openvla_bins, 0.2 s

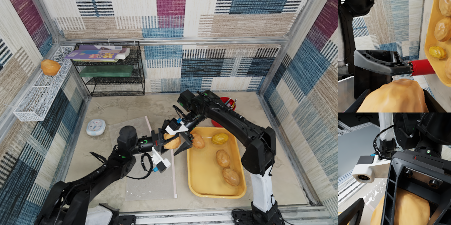R -3 121 722, -71 70 1, -64 -66 40, 94. L 20 107 735, 97 -16 17, -6 54 84, 71. Camera 885, 0 -64 -77

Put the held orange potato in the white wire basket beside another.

128 128 129 130 129 127 255 120 132 124 128 128 128 82
